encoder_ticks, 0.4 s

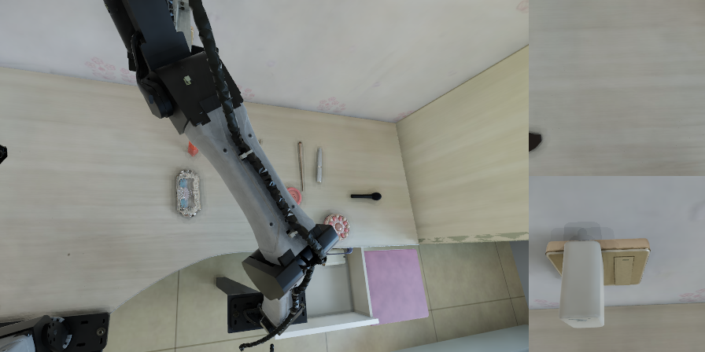R joints 36 123 133 -56 30 26, 495 18 290, 78 -5 -62, -5 -100 1, 93. L joints 12 77 98 -84 7 12, 279 269 309, 47 -2 -88, -4 -100 1, 93. Camera 146 8 705, 27 -32 -91, -4 -95 32
2453,3443,3562,1415,2385,2339,93,2186,2929,3169,1096,2125,2186,93

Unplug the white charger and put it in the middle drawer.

2459,3459,3574,1413,2370,2332,93,2186,2929,3169,1096,2125,2186,93
